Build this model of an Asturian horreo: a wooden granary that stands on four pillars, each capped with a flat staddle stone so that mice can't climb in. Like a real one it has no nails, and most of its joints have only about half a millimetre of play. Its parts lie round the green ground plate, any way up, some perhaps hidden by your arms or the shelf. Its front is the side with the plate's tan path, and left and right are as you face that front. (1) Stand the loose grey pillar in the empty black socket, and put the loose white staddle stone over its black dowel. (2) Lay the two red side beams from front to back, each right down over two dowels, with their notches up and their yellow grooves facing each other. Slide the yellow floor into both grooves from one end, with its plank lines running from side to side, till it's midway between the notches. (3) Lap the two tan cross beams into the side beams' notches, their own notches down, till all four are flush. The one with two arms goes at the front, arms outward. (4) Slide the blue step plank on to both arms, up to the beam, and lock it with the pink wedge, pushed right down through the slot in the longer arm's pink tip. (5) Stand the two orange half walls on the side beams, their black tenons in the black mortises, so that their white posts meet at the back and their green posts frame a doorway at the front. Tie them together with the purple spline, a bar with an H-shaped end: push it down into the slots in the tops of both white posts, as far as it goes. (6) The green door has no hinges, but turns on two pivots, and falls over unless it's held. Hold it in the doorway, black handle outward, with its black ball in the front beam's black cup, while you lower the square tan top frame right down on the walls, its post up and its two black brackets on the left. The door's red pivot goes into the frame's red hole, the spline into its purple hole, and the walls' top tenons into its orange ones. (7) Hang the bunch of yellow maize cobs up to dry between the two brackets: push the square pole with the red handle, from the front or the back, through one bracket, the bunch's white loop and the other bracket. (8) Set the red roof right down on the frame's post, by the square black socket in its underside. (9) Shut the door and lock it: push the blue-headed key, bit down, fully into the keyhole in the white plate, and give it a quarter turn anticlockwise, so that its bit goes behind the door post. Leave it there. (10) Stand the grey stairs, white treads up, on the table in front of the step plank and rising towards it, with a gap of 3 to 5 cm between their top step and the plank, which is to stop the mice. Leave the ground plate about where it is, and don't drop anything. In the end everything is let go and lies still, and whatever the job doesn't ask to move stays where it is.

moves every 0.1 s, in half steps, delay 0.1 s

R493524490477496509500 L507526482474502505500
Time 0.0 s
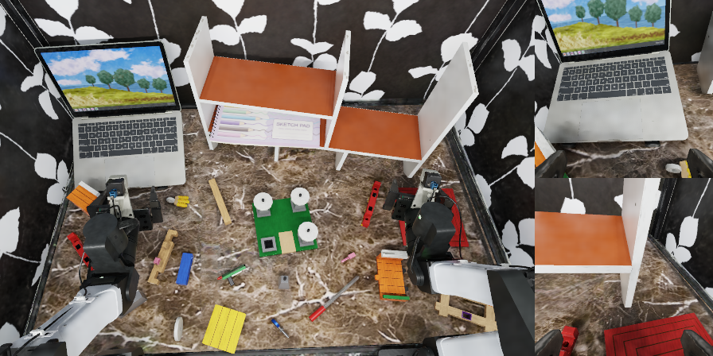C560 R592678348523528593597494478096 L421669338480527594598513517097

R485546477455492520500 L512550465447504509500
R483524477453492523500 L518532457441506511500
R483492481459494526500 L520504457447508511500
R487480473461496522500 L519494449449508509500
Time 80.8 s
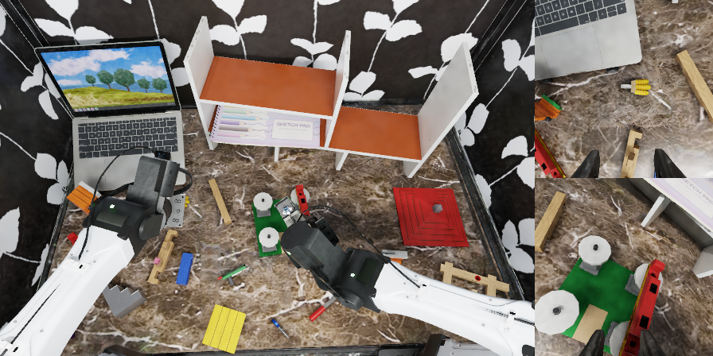C560 R517672316475563574574463557031 L437666329478583551598520509045

R483536445525442447500 L389520486493458478500
R491544453518454457500 L393532476489458477500
R496546460514462463500 L398544468487458477500
R500542470509472472500 L404556457483460475500
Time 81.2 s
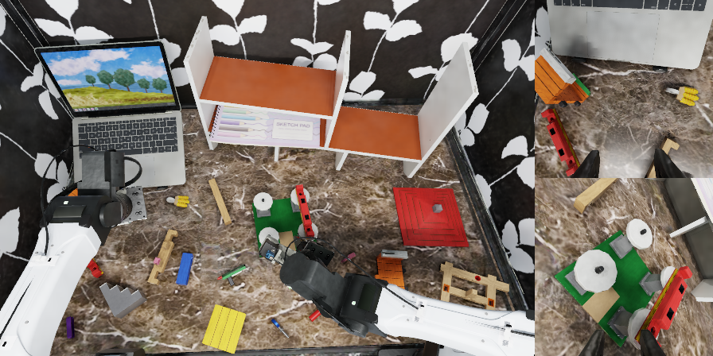C560 R516679307470564571544443569031 L416669327473586543593512534045

R503540476505478476500 L407564447483460473500
R503536480503482480500 L417570435481460473500
R503536482503484482500 L426578428480462471500
R505536482501488486500 L442574429481466473500
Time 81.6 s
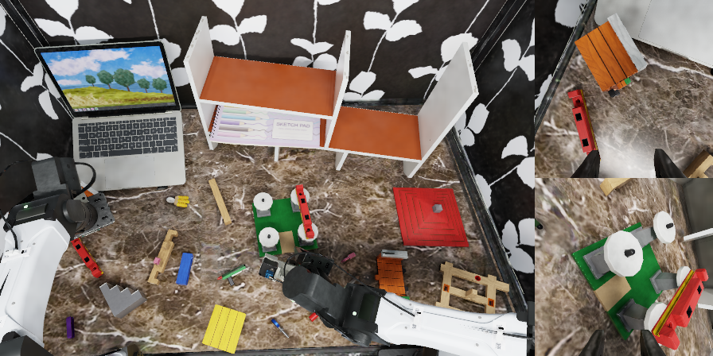C560 R518684303469565570532438572031 L399676319473591531584506554045

R505536484499490486500 L452570429483468473500
R503528490499494490500 L467562440487474477500
R498520494498496492500 L473558450491478479500
R498518494498496494500 L484558469495486486500
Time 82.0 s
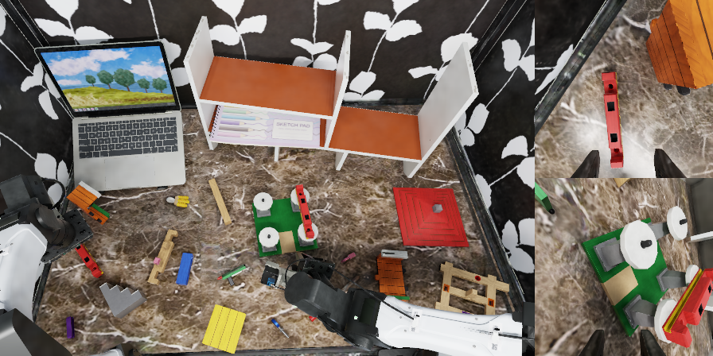C560 R519686302470565569528437572031 L389684309477595521574503567045

R498518494498496494500 L489558485497490490500
R498518494498496494500 L498554496498496492500
R498516494498498494500 L500550500498498494500
R498514496498498494500 L504546494496498492500
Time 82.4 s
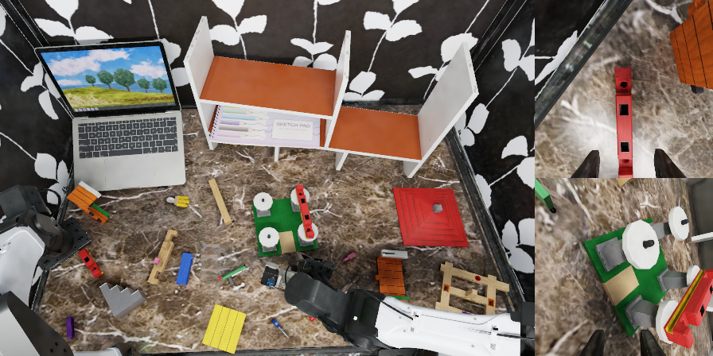C560 R519688301470566569527437573031 L387691308478596519572502569045

R500508498 L507544488494498492500
L509534486494498492500
L509526486496498492500
L509518488498498494500
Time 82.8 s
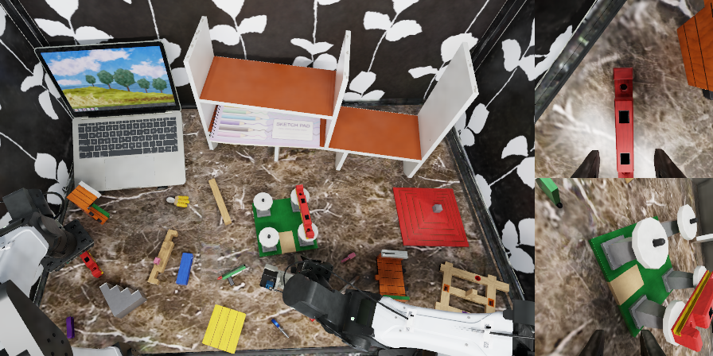C560 R519689301470567568525437573031 L387694308479596518572502570045

L509518488496498494500
L509518486496498494500
L509516488496498492500
L509514488496498494500
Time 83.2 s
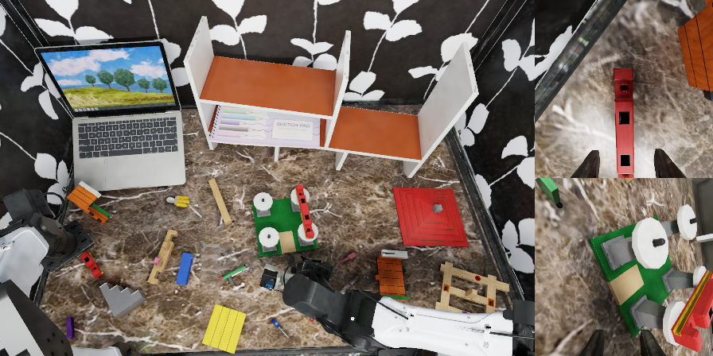C560 R519689301470567568525437573031 L387695307480596518572502570045

L506512492496498494500
L506506494
L504504496
L502500496
